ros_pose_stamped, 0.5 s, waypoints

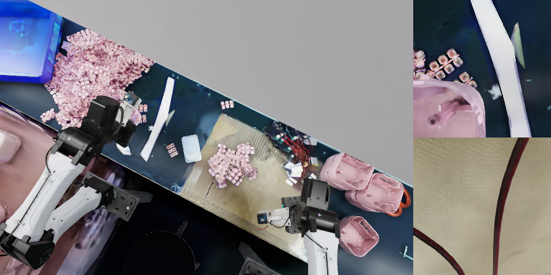R 230 -247 72, 3 4 -100, 84 54 5, 53. L 242 312 163, 49 0 -87, -11 -99 -6, 3. Camera 149 2 1014, 18 9 -98, 46 -89 0
right_pose: {position: {x: 0.2298, y: -0.2470, z: 0.0725}, orientation: {x: 0.479, y: 0.878, z: 0.024, w: 0.004}}
right_gripper: {position: 0.0532}
left_pose: {position: {x: 0.2422, y: 0.3118, z: 0.1629}, orientation: {x: -0.966, y: 0.061, z: -0.251, w: 0.014}}
left_gripper: {position: 0.0031}

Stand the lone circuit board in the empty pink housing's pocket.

right_pose: {position: {x: 0.2417, y: -0.2475, z: 0.0969}, orientation: {x: 0.554, y: 0.826, z: 0.084, w: -0.059}}
right_gripper: {position: 0.0499}
left_pose: {position: {x: 0.2332, y: 0.2486, z: 0.1572}, orientation: {x: -0.966, y: 0.041, z: -0.252, w: 0.030}}
left_gripper: {position: 0.0000}
